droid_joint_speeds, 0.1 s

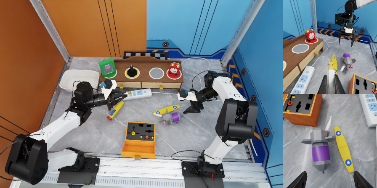R joints -5 102 76 -74 -40 -105, 292 -220 129, -8 65 -75, 99 11 -1, 74. L joints -17 69 34 22 51 8, 284 83 236, 36 -92 -16, -93 -37 4, 12. Camera -134 -26 905, 54 4 -84, 4 -100 -2

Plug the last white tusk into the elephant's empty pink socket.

[0.01, 0.05, -0.06, 0.07, 0.02, -0.11, 0.22, 0.00, 0.00, 0.00, 0.00, 0.00, 0.00, 1.00]
